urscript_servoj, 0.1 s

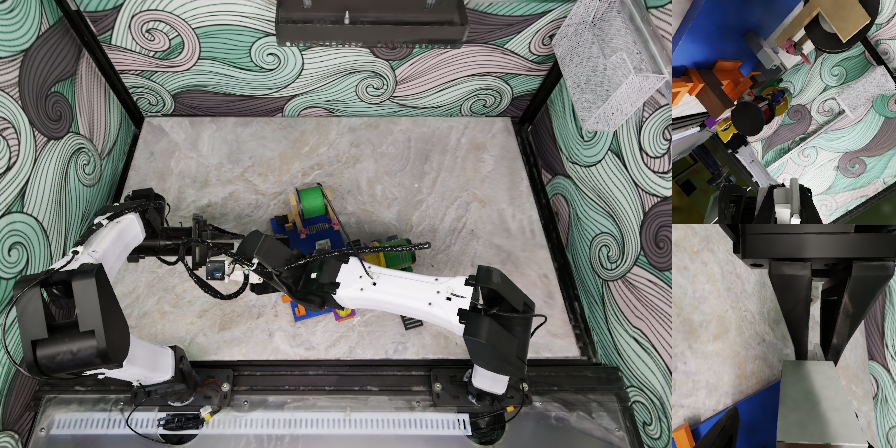R joints 69 106 82 -21 17 -37, 225 153 179, 53 54 -66, 79 -4 61, 58. L joints 12 88 52 -61 73 -42, 256 189 177, 15 -95 -29, 78 -7 63, 14. Camera -90 0 890, 48 -1 -88, 0 -100 1
servoj([1.2094, 1.8480, 1.4305, -0.3604, 0.2987, -0.6427]) # right
rq_move(98) # right
servoj([0.2043, 1.5420, 0.9080, -1.0579, 1.2759, -0.7376]) # left
rq_move(217) # left

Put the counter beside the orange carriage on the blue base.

servoj([1.1982, 1.8459, 1.4469, -0.3304, 0.2917, -0.6511]) # right
rq_move(255) # left
